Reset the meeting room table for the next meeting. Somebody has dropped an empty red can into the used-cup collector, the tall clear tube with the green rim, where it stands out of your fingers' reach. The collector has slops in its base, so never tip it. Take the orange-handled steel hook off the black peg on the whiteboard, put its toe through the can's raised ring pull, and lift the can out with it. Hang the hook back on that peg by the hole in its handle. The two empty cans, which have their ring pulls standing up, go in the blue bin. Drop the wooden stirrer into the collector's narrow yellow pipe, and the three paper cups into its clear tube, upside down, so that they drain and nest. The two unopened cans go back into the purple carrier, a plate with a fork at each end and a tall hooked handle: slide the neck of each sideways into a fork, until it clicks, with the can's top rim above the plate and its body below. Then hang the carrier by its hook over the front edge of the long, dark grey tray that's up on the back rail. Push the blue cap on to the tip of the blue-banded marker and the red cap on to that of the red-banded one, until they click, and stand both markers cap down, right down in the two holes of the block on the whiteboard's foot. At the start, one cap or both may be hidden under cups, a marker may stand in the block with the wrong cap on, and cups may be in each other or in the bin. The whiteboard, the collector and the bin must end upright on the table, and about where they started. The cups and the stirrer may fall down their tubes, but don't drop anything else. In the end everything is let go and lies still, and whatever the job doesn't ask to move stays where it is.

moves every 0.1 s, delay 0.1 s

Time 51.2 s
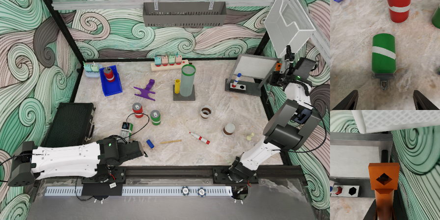C560 R633675398516563576598498481018 L444706328493575566597520487076

hold
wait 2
R501494506507501500500
R503488512515503499500
R505485515522502497500
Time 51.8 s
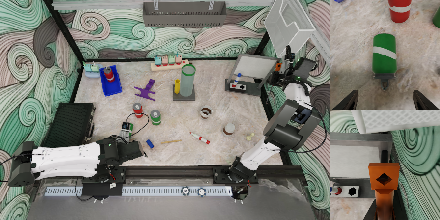C560 R633676399517562577598498481018 L444706328493575566597520487076

R505482515527502496500
R505479515529501495500
R505476515530500494500
R504476515530499494500
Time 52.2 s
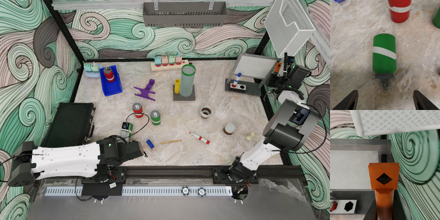C560 R634677402520545587598498478018 L444706328493575566597520487076

R504477516530499494500
R504480516528499494500
R503483514525499495500
R501483510519499496500
